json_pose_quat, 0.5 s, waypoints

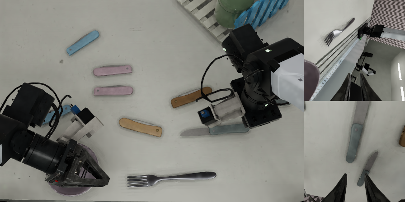R 241 -201 57, -2 -8 -100, 94 33 -5, 35. L 90 101 118, -33 -85 -41, 5 -44 90, 20. Camera -2 -3 853, 32 1 -95, 1 -100 -1
{"right": {"position": [0.241, -0.201, 0.057], "rotation": [0.013, 0.578, 0.815, -0.039], "gripper": 0.035}, "left": {"position": [0.090, 0.101, 0.118], "rotation": [0.523, 0.835, -0.070, -0.155], "gripper": 0.020}}

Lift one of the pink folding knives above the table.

{"right": {"position": [0.293, -0.003, 0.072], "rotation": [0.007, 0.727, 0.687, -0.013], "gripper": 0.036}}
